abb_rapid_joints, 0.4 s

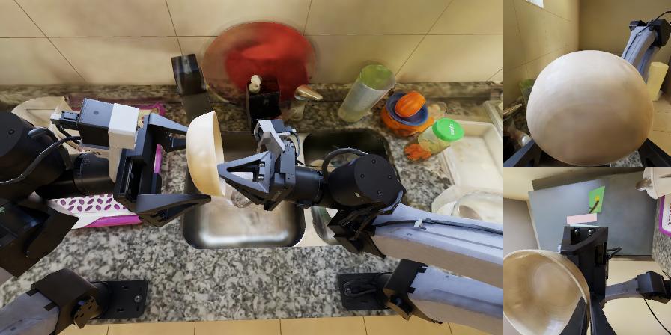R joints 45 79 24 71 -36 104, 182 21 412, 13 97 21, -8 22 -97, 4. L joints -30 54 31 25 57 -5, 178 51 440, 7 -100 0, -100 -7 6, 91. Camera 51 -11 710, 42 -2 -91, -3 -100 1
T_ROB_R: MoveAbsJ [45.2,79.5,24.1,70.6,-36.3,104.0], vmax, fine, tool0;
T_ROB_R: g_MoveTo 4.3;
T_ROB_L: MoveAbsJ [-29.7,54.2,30.9,25.1,56.6,-4.6], vmax, fine, tool0;
T_ROB_L: g_MoveTo 90.7;

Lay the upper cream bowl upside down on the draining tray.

T_ROB_R: MoveAbsJ [45.2,79.4,24.2,70.9,-36.5,104.3], vmax, fine, tool0;
T_ROB_R: g_MoveTo 0.0;
T_ROB_L: MoveAbsJ [-29.9,53.1,36.1,22.2,55.5,-5.1], vmax, fine, tool0;
T_ROB_L: g_MoveTo 92.0;
